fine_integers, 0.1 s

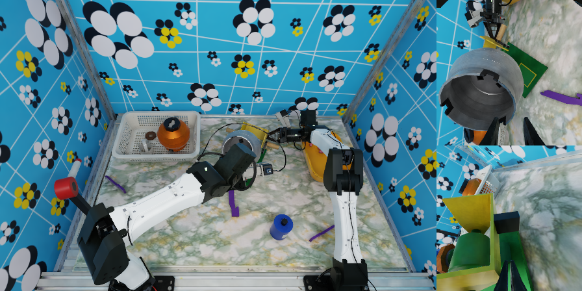R 574 -150 67, 22 92 -32, 53 -39 -76, 4. L 307 5 224, 67 -32 -67, -73 -16 -66, 29. Camera -126 86 876, 62 -2 -78, -1 -100 2
57404,-14971,6671,-19003,-3999,-5906,438,30721,482,22434,-19041,18444,-11208,2929

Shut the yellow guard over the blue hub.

56959,-14454,10324,-18875,-5114,-7023,380,30593,675,21853,-19014,18664,-10931,2992
